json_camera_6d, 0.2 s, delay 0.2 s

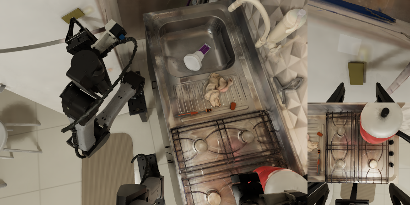R 264 249 497, 44 11 89, 21 95 -22, 93. L -207 -210 512, -37 -90 23, 24 14 96, 49. Camera 940, 0 -24 -97
{"right": {"position": [0.264, 0.249, 0.497], "rotation": [0.873, -0.290, -0.391, 0.215, 0.950, -0.225], "gripper": 0.093}, "left": {"position": [-0.207, -0.210, 0.512], "rotation": [0.896, -0.413, -0.164, 0.242, 0.144, 0.960], "gripper": 0.049}}

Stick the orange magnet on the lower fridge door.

{"right": {"position": [0.264, 0.249, 0.497], "rotation": [0.873, -0.290, -0.391, 0.215, 0.950, -0.225], "gripper": 0.093}, "left": {"position": [-0.200, -0.217, 0.509], "rotation": [0.906, -0.387, -0.172, 0.243, 0.142, 0.960], "gripper": 0.049}}
